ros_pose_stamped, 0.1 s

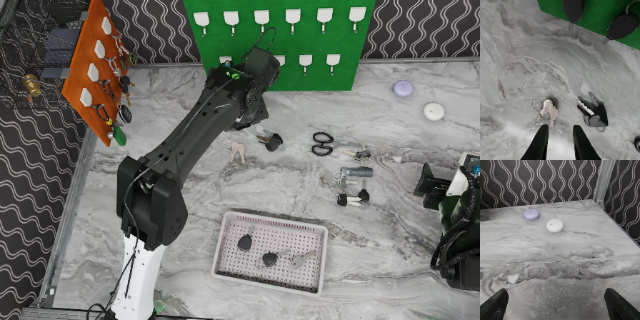R 364 -343 88, 93 -16 -33, -18 -98 -4, 90. L 479 116 129, 39 18 -90, 38 -92 -2, 24. Camera -3 -1 868, 44 13 -89, 7 -99 -11
right_pose: {position: {x: 0.3639, y: -0.3426, z: 0.0876}, orientation: {x: 0.812, y: -0.087, z: 0.576, w: 0.038}}
right_gripper: {position: 0.0902}
left_pose: {position: {x: 0.4794, y: 0.1157, z: 0.1288}, orientation: {x: -0.957, y: -0.187, z: -0.214, w: 0.052}}
left_gripper: {position: 0.0236}

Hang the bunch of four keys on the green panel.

right_pose: {position: {x: 0.3639, y: -0.3427, z: 0.0879}, orientation: {x: 0.811, y: -0.087, z: 0.577, w: 0.038}}
left_pose: {position: {x: 0.4625, y: 0.1285, z: 0.1159}, orientation: {x: -0.909, y: -0.376, z: -0.173, w: 0.045}}
left_gripper: {position: 0.0203}
